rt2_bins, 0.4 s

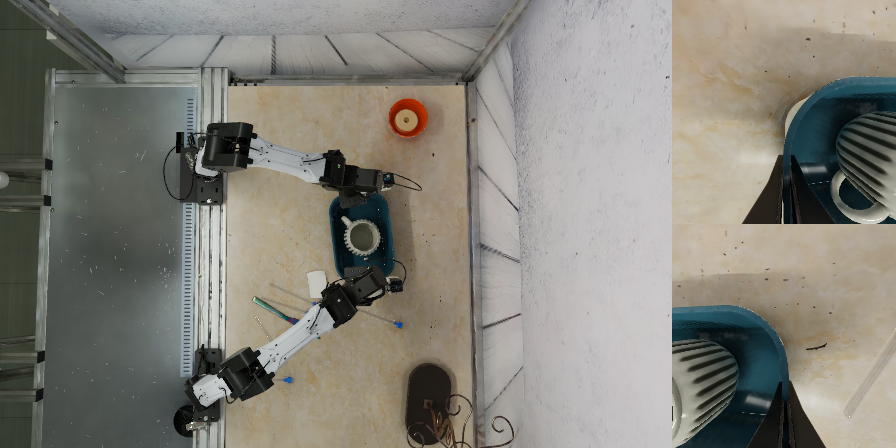R 452 -7 60, 35 18 -92, 9 -98 -16, 4. L 428 228 59, 29 -13 -95, 12 -98 17, 4. Camera 365 68 1311, 0 6 -100, 100 0 0

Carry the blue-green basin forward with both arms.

0 128 128 119 128 127 129 255 127 128 119 128 127 127 255
